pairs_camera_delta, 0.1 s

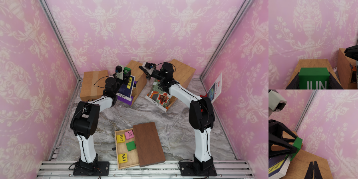R 42 -146 858, -85 -43 31, 47 -88 7, 0. L -49 -129 883, 47 -77 42, 88 37 -30, 46. Camera 885, 0 -63 -77

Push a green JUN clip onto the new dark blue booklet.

L: position x=+4 y=-1 z=+10 rotation rx=-3.7 ry=-1.5 rz=+0.7 grip=-46
